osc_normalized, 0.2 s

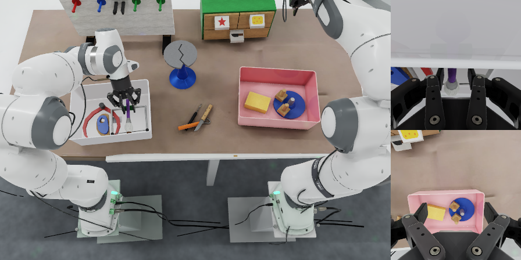R 547 -395 356, 6 -2 -100, -11 -99 2, 88. L 340 277 40, -49 -9 -87, 15 -99 1, 40. Camera -192 -12 1110, 38 1 -92, 0 -100 -1

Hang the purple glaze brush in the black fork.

[0.000, 0.000, 0.000, 0.000, 0.000, 0.000, -1.00, -0.002, -0.001, 0.000, 0.000, -0.003, 0.002, 1.00]
